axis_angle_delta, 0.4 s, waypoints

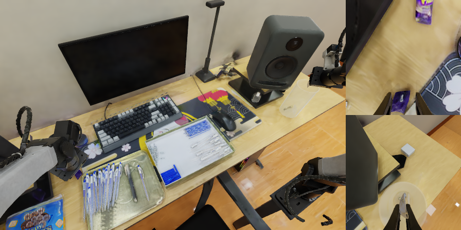R 267 -674 203, 52 -49 -70, -68 -73 1, 11. L 455 277 25, 31 21 -93, 60 -80 2, 34. Camera 53 77 644, 56 -30 -77, -48 -88 0

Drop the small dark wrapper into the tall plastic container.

right position: 0.3 -0.2 -2.4; rotation: -0.72 -0.69 0.00 1.3; gripper: 0.6
left position: -0.5 0.3 -1.2; rotation: 0.34 0.91 -0.26 1.9; gripper: 3.4
